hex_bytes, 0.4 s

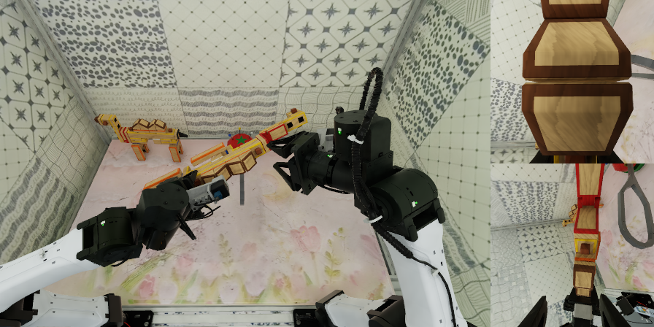R 62 393 342, -66 42 62, 29 91 -30, 50. L -118 494 354, 26 32 91, 41 82 -40, 31. Camera 869, 0 77 63, 100 0 0

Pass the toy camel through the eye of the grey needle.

8807CA8418EC7CD8088B386483777874875E48AFFF
